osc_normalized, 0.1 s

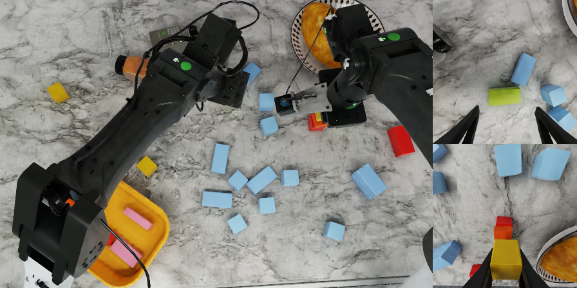R 380 -230 78, 4 1 -100, 100 8 4, 28. L 456 -30 61, 34 -27 -90, -39 -91 13, 76. Camera 152 -3 749, 25 -1 -97, -6 -100 0

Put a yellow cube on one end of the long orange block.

[0.000, 0.000, 0.000, 0.000, 0.000, 0.000, 1.00, 0.007, -0.005, -0.009, 0.000, 0.000, 0.000, -0.67]
